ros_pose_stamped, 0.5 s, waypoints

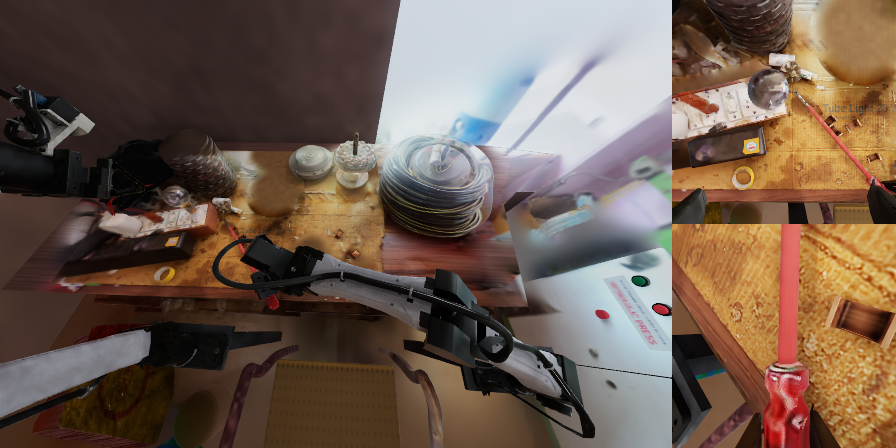R 159 229 22, -5 62 -78, 57 -62 -53, 26. L 271 447 298, 46 1 -89, 2 -100 0, 92. Camera 62 6 559, 49 5 -87, 6 -100 -3
right_pose: {position: {x: 0.1594, y: 0.2290, z: 0.0224}, orientation: {x: -0.898, y: -0.291, z: -0.074, w: 0.321}}
right_gripper: {position: 0.0264}
left_pose: {position: {x: 0.2714, y: 0.4470, z: 0.2982}, orientation: {x: -0.972, y: -0.008, z: -0.235, w: 0.004}}
left_gripper: {position: 0.0918}

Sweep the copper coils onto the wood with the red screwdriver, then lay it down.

right_pose: {position: {x: 0.1588, y: 0.2293, z: 0.0225}, orientation: {x: -0.898, y: -0.288, z: -0.076, w: 0.323}}
right_gripper: {position: 0.0000}
left_pose: {position: {x: 0.2715, y: 0.4470, z: 0.2984}, orientation: {x: -0.972, y: -0.008, z: -0.235, w: 0.004}}
